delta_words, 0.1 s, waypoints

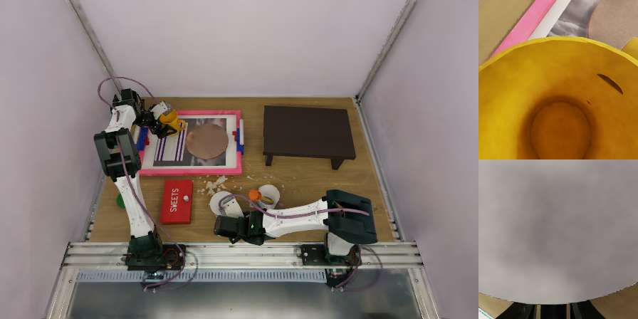R -18 912 276, -28 87 42, 83 0 56, 16. L -298 876 699, 62 70 37, 51 0 -86, 89. Camera 950, 0 86 51, 100 0 0

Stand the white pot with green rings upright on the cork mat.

R left 1 tipleft 1 close 16 L left 9 up 13 near 14 tipaway 1 tipleft 1 open 1
